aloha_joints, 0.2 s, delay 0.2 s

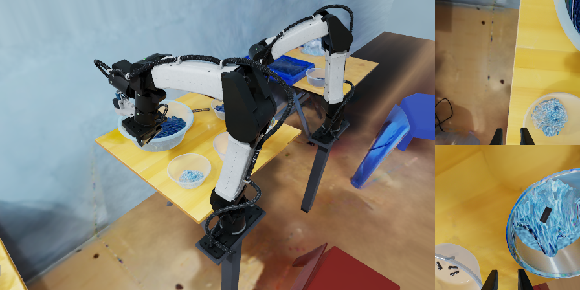R joints 49 103 78 -63 5 73, 229 -65 99, 9 -3 -100, -41 -91 -1, 18. L joints 10 79 73 -65 2 4, 295 356 192, 32 3 -95, 9 -100 0, 16. Camera -280 681 676, 52 -58 -62, -74 -67 0
[0.169, 1.382, 1.275, -1.140, 0.026, 0.073, 0.17, 0.859, 1.789, 1.357, -1.098, 0.083, 1.278, 0.19]

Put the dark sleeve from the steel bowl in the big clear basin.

[0.169, 1.382, 1.275, -1.140, 0.026, 0.072, 0.16, 0.714, 1.730, 1.073, -0.861, 0.121, 1.437, 0.19]
